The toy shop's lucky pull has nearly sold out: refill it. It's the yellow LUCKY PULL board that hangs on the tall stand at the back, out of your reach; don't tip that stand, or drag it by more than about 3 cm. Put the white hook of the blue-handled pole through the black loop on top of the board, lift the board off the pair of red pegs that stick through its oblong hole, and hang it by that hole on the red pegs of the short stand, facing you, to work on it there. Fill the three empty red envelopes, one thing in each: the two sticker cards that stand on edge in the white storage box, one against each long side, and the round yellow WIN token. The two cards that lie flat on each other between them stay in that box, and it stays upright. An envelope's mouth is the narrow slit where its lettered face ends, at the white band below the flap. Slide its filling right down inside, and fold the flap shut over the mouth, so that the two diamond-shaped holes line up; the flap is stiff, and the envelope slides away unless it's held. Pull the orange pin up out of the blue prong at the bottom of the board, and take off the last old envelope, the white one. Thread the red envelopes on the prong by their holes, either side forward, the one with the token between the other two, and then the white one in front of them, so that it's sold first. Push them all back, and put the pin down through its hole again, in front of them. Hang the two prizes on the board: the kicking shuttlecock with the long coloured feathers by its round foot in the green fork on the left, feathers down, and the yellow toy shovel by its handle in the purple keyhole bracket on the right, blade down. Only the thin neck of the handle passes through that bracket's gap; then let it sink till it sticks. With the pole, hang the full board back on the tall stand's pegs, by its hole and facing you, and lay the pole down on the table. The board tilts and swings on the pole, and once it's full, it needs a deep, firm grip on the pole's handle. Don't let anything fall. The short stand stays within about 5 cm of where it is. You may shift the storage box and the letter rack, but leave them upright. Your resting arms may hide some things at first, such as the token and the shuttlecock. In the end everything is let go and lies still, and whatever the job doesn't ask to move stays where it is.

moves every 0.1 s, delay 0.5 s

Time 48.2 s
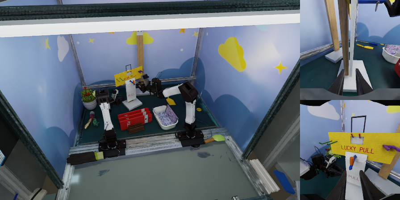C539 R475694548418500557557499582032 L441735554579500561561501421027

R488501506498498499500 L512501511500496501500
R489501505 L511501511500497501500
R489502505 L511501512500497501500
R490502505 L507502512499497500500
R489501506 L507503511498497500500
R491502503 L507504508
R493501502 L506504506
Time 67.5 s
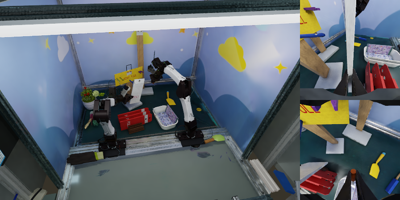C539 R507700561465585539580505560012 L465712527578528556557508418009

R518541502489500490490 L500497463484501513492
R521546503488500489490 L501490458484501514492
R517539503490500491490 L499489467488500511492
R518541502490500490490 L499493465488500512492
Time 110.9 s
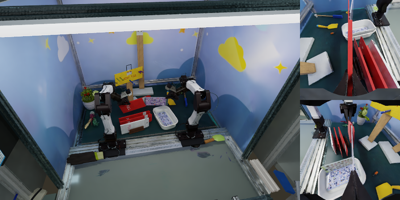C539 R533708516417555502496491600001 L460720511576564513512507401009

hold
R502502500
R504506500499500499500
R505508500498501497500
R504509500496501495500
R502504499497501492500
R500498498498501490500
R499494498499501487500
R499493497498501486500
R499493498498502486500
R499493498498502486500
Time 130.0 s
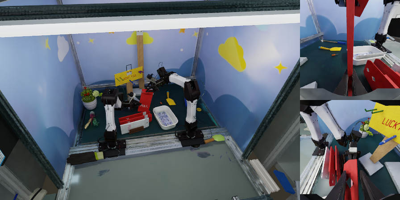C539 R492699530413546485485503599034 L483734528599507511511497401009

R499499510 L501495499
R500496507503501500500 L500496499
R501494506504501501500 L500497498
R501494506504501501500 L500498498
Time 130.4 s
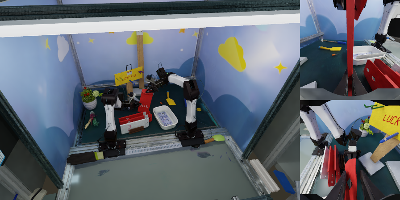C539 R491702531413547484485505599034 L483734528599507511511496401009

R501494506504501500500
R500494506504501500500
R500495505504501500500
R501498504 L500502499
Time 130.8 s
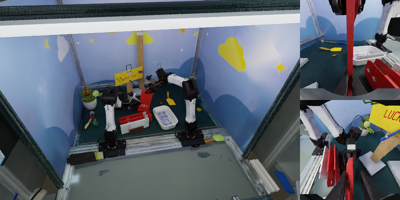C539 R491704532413547483485507599034 L483734528599507511511498401009

R501501503 L500502499
R501500503 L500502499
R501500503 L500502499
R501500502
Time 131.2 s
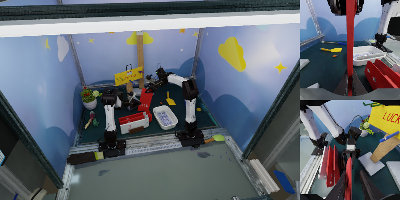C539 R490703533413547484484505599034 L483733528599507511511500401009

R501500502
R501500502
R501500502
R501500502
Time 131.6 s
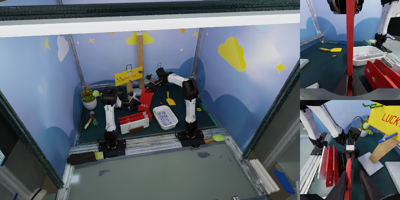C539 R490702533413547485485504599034 L483733528599507511511499401009

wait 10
R505498488496500498500
R510496475493500495500
R515483479497501494500
R518470483501500494500
R513473487500499496500 L500502502
R517476483504498494500 L500503503498497501492
R523483476507498490500 L500503503498497501492
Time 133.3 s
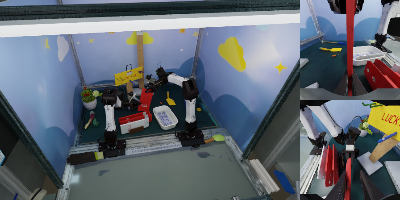C539 R491703533414548485485503599034 L483733528599507511511499401009

R528484471511498487500 L490501505497492502492
R530481469514498486500 L481499507496486504492
R529482469514498487500 L469491507496480504492
R525486470512497488500 L462481508499477504492
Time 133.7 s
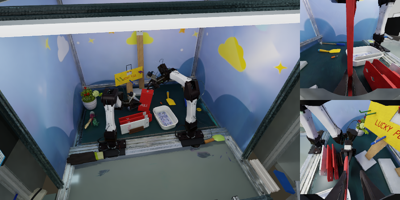C539 R495694534415552492489498599034 L483732527600506508508501400009

R517494475507497490500 L470480507501482503492
R511497479504497493500 L473484508500480503492
R506498480501496496500 L476489507499479503492
R502498480499496498500 L480492506498481502492
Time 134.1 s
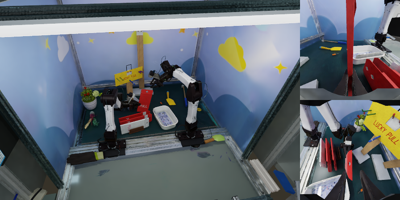C539 R503688531421562503490483598034 L480734527599508515515497401009

R500497480498496499500 L483491507500481502492
R498498481497496500500 L486493507500480502492
R497498481496496501500 L486497508500482502492
R496498481496495501500 L486496512500485502492
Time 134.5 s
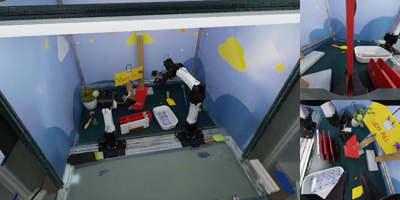C539 R510684529427568513490471595034 L470729528594510533533500406009

R496498481496495501500 L489495512501490501492
R497498483496496501500 L490494512501493501492
R497498488497497501500 L490493511502495500492
R498499493498498501500 L489493512502496500492
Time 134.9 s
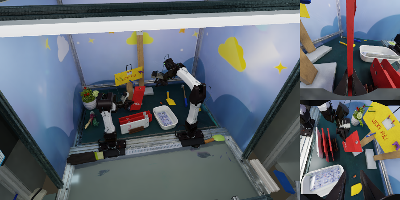C539 R511684528429569515490469595034 L466729528587514548548498413009

R498500497 L489493514502496500492
L490492515502497500492
L492492513502498500492
L494492510
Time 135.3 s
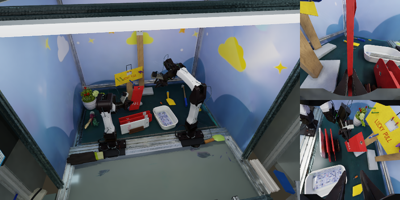C539 R510684525429569512487471595034 L464730529583516554555498417009

L496493507
L497494506
L498494506
L498495504
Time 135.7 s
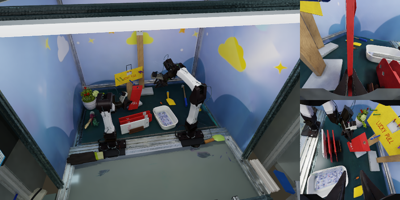C539 R510683524428569509486472595034 L461730532581516556557498418009

L499497502
hold
hold
hold
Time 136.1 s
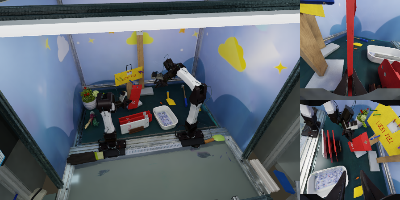C539 R510683524428569509486472595034 L460729533581515557558499418009

hold
hold
hold
L497499500500500501492
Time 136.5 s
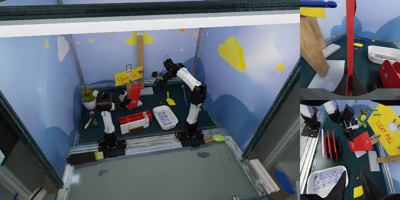C539 R510683524428569509486472595034 L460729534581515557558499419009

L495499501499501503492
L492497503500501503492
L492495505501501503492
L494495505503501502492
L495495505503501502492
L496497505
L496500506501501500492
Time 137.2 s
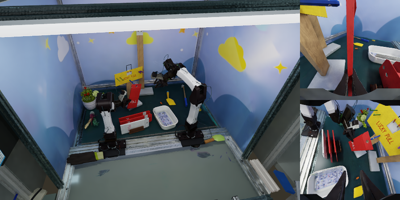C539 R510683523428569509486472595034 L459729535580516557558498419009

L496502506
L496504507
L495501509501500499492
L495500509502501499492
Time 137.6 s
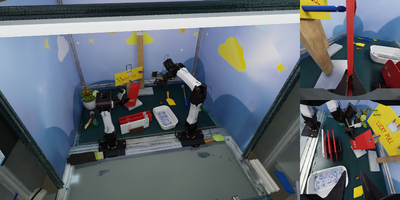C539 R510683524428569509486472595034 L456727537580517558559501419009

L495499510503501498492
L495498512504501498492
L495498513505501497492
L495498513505501497492
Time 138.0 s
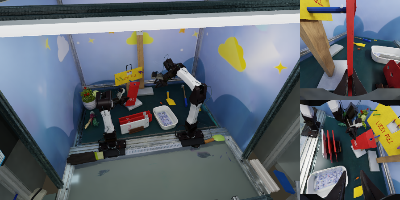C539 R510683524428569510486472595034 L455727539580516558558501419009

L495498513505501497492
L495497513505501497492
L495497513505500497492
L496498512505500497492
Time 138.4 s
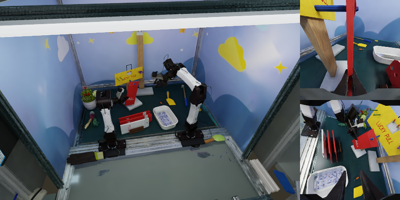C539 R510683524428569510486472595034 L453727543580514558558500419009

L497498509504500497492
L497499508503500498492
L497501507
L497503507
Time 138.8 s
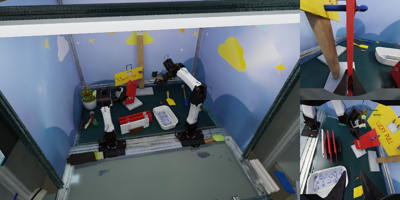C539 R510683524428569510486472595034 L451728547581510558558501419009

L497505506
L499504504
L499502502
hold
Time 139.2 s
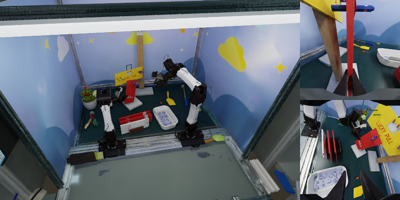C539 R510683524428569510486472595034 L450729550581507558558500419009

hold
hold
hold
hold
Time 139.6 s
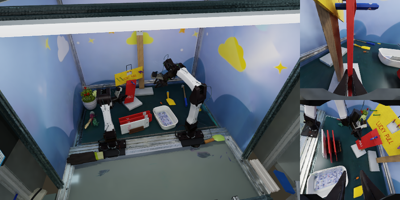C539 R510683524428569510486472595034 L449730552581507558558501419009

hold
hold
hold
hold
hold
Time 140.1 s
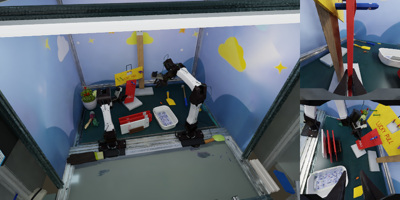C539 R510683524428569510486472595034 L449730552581506558558501419009

hold
R510508502497505498500 L500501500499500500514
R520515505494509496500 L500501500499500500514
R532522507493513495507 L500501500499500500512
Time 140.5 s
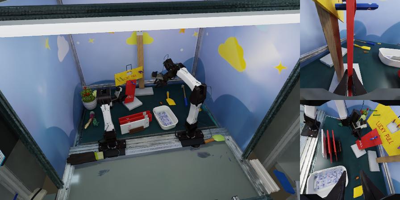C539 R510683524428569510486472595034 L449730552581506558558502419009

R540521506493515494507
R541517503495515495500
R540516502495514495505
R541520501494514494505
R541522502493514494500
R541523502493515493500 L496504493498501500500
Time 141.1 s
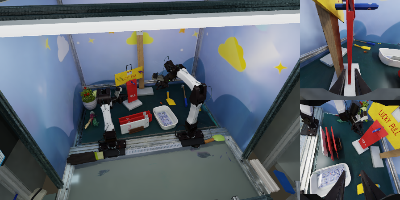C539 R515690526432573510492479597039 L449730552581506558558502419022

R542522501493515493500 L491509487497502501500
R541521500493515494500 L488512481496503502500
R541522500493515494508 L489515475494503503500
R541523500492514493508 L492515469492503505500
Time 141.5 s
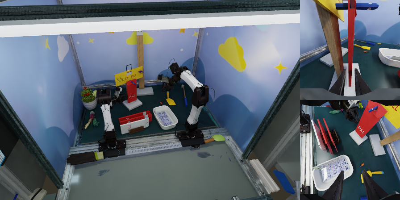C539 R527696528438577516506484599045 L449730552581506558558501419022

R541524501492514493500 L493513467491502506500
R541524502492515493500 L494505465492502510500
R542526502492515493500 L495500463492502512500
R540525504493515493500 L496496462493502514500
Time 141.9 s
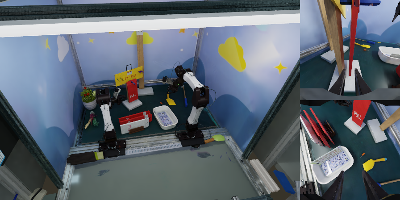C539 R539704531446582520522490597047 L445733550581509558558498419022

R541525505493515493508 L496493465493502516505
R540526505493515493508 L495493466492502517505
R541526505493515493500 L495495466491503517500
R541526504493515493500 L496497466489503517500
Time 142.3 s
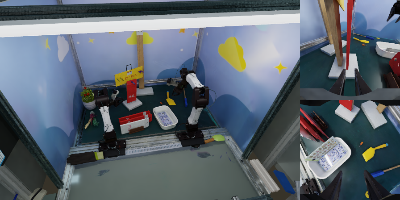C539 R551711533455586522537495593052 L441734543580518557559497419022

R541526504492515493500 L497499465488503517500
R541526504492515494500 L499499466488503517500
R541526503492515494500 L500499466488503517500
R541527502492516493500 L500498467488503517500
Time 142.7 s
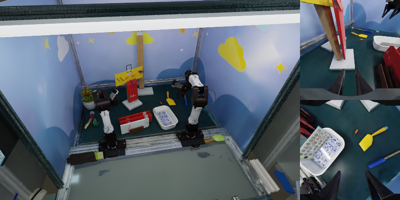C539 R562718535463590523549498587060 L439730536577530556558502419026

R540526502492515493500 L501499468488503516500
R541525502492516493500 L502499469488503516500
R542525503492516493500 L504500469488503516500
R541524502492516493500 L505500471488503516500
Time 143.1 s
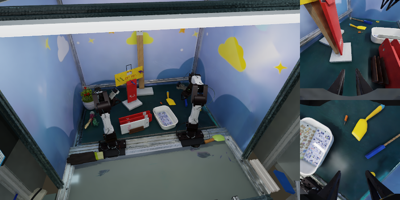C539 R576726538474594521564501577060 L436727527571548551556506417026

R541524502492516493500 L505500471488502516505
R542523502492516493500 L504500472488502516505
R541521503493516493500 L504501473488501515500
R542519505493515494500 L506502473487500516500
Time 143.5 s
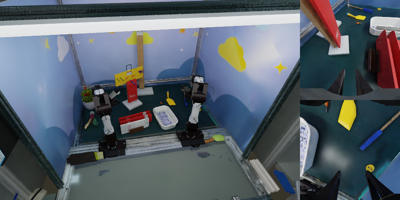C539 R588734540483597517576502565060 L435725521563563545554507416026

R542519505493515494500 L507503473487500517500
R537517504494513495500 L507502475488499516500
R530514501494510496500 L509503475488499518500
R523510499494507497500 L511505473488498520500
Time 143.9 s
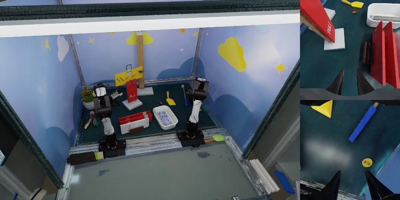C539 R600744540491599510586503552060 L436725515553576537550507414031

R516504499496505498500 L518510472487499521500
R510501497497503498500 L521514471487498522500
R505499495 L521515474489498520500
R504498496 L517515478491498517500
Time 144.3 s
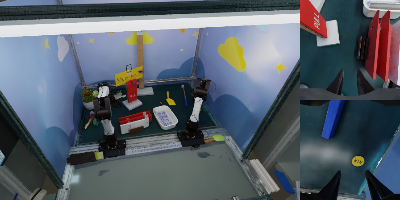C539 R612751543497600504592501539060 L439725509542586528546506412031

R503498496 L512514482493498514500
R503498496 L508514485493498512500
R502498496 L503511488494498509500
R501498496 L502509490496498507500
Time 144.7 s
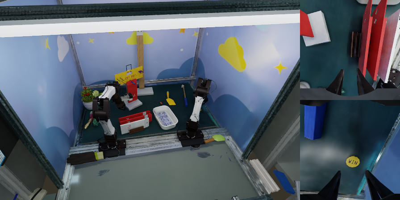C539 R616753544499600502594500534060 L449728502526595516540505409031

R500499496 L503507491497499506500
R500499497 L506507491497500505500
L506507492497501504500
L505507493497501504500
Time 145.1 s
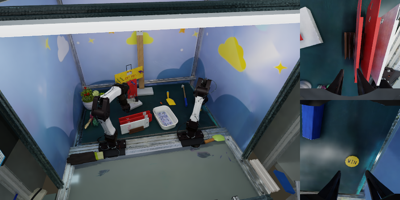C539 R616753544500600502594499534060 L455731498516598511537504407031

L505506494498501504500
L505505494498501504500
L502504495499500503500
L500502497
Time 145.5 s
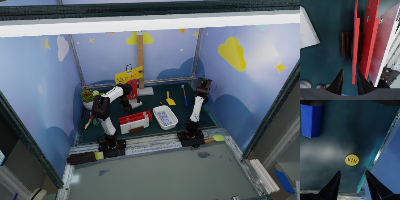C539 R617753543500600500594500533060 L457732497512599509537504407031

L498502498
L498502498
L498502497
L498501498
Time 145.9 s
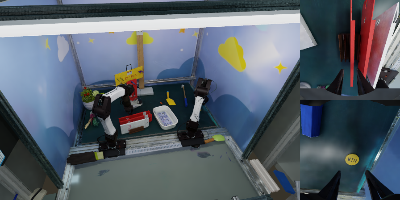C539 R617753542500600500594500533060 L460733496511599507535503406031

L499502497
L499501497
L499501497
L498501498
L499501498
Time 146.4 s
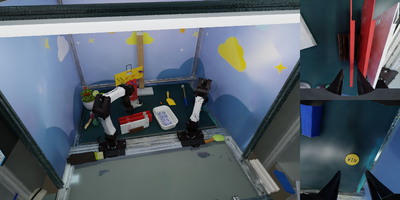C539 R617753542500600500594500533060 L460733496510599507535503406031

L499501498
L499501498
L499501498
L499501498
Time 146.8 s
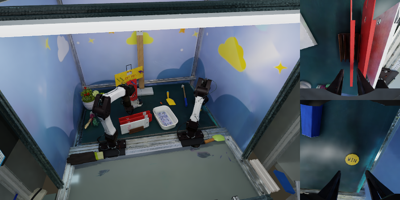C539 R617753542500600500594500533060 L460733496509599507535504407031

hold
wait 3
R499509505502500500500 L504506501500500499500
R498516508503499499500 L507512502501500498500
R498517507 L508512503
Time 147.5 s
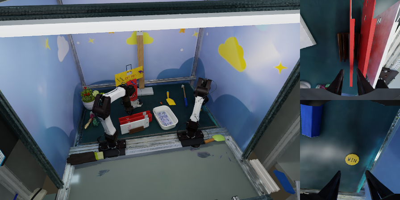C539 R617753542500600500594500533060 L460734495509599507535503407031

R497521503 L509512505502499497500
R497520500 L508511507502499497500
R496520499 L508512506502499497500
R496517499 L507509505
R496515498499500501500 L507508505
R496514497 L506507505501500499500
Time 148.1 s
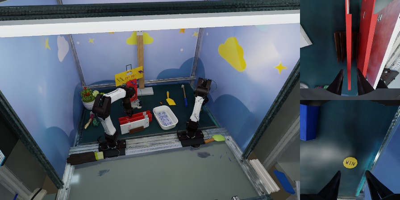C539 R617755544501600502594498533060 L460737494508600505535502406031

R496515495497500502500 L505508504
R496516493497501502500 L504509503
R496515493497501502500 L503509503500500500500
R495511495 L503506504
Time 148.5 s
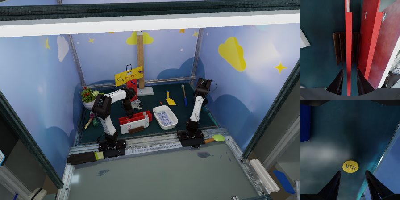C539 R617759544501600503594498533060 L460740494508599506536503407031

R495508496 L503504505
R495507496 L503503505
R495507496 L503503505
R495507495 L503502504
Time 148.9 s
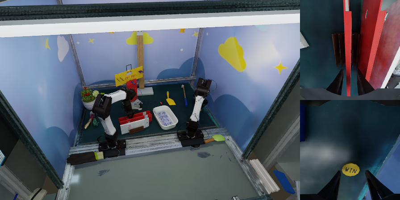C539 R617762544501600501594499533060 L460742494508599506536503407031

R496506496 L503502504
R498504497 L502502504
R499502500 L502501503
L501500502
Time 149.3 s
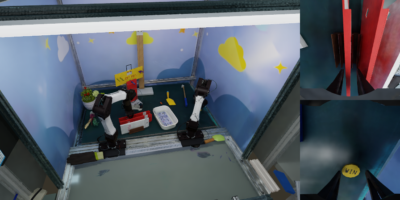C539 R617762544501600501594499533060 L461743494508599506535502407031

hold
hold
R499500500500500500460 L500500500500500500469
R499500500500500500460 L500500500500500500469
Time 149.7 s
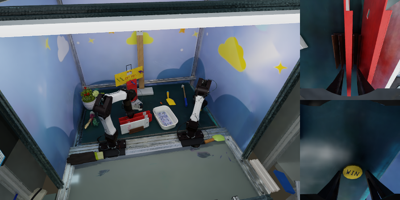C539 R617764543500600500594500533060 L461743495508599506535503407031

R500500500500500500460 L500500500500500500488
R500500500500500500460 L500500500500500500492
R500500500500499500460 L500500500500500500492
L500500500500500500492
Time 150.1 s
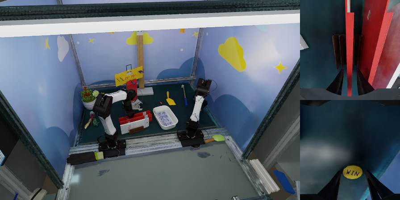C539 R616764543500600500594500533052 L461743495509599506536503407022

hold
hold
hold
hold
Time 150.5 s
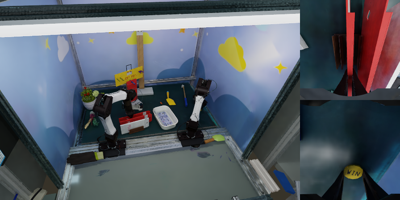C539 R616764543499600500595501533044 L461743495509599506535503407009

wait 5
R495487494498500502490 L498488494497500500492
R490474489496500504490 L496477488495501500492
R488458493498501504490 L501465490495501497492
R488443500503503503490 L507458494496501493492
R477433501508503503490 L513453502498499487492
R464431495510504504490 L516451510499497482492
R452434488510505506490 L517452517500494478492
R448437486510506507490 L518455521500493476492
R452447485508506507490 L518464518499495477492
